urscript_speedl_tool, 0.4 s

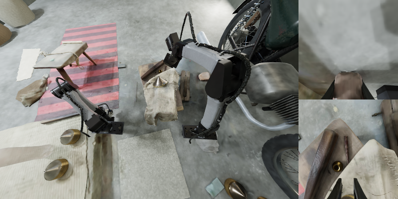R 137 490 504, -5 88 46, 89 25 -38, 20. L -400 864 111, 2 97 -26, 100 0 9, 34. Camera 884, -2 92 40, 100 3 0

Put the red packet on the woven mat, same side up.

speedl(in_tool([0.000, 0.000, 0.000, 0.00, 0.00, 0.00]), a=5) # right
rq_move(197) # right
speedl(in_tool([-0.049, 0.048, -0.138, -0.28, -0.36, -0.29]), a=5) # left
rq_move(255) # left
